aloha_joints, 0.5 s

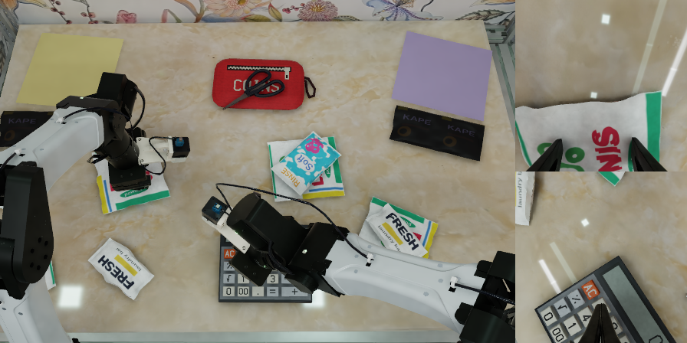R joints 57 97 56 -15 0 0, 223 37 70, 30 46 -84, 84 -54 0, 0. L joints -8 117 79 -47 4 71, 386 238 25, 9 -9 -99, -98 -18 -7, 60. Camera -8 1 864, 42 1 -91, 0 -100 -1
[-0.145, 2.035, 1.377, -0.824, 0.077, 1.245, 0.66, 0.993, 1.696, 0.969, -0.267, 0.002, -0.006, 0.00]

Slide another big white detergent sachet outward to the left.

[-0.079, 1.970, 1.423, -1.033, 0.010, 1.327, 0.66, 0.993, 1.696, 0.969, -0.267, 0.002, -0.006, 0.00]
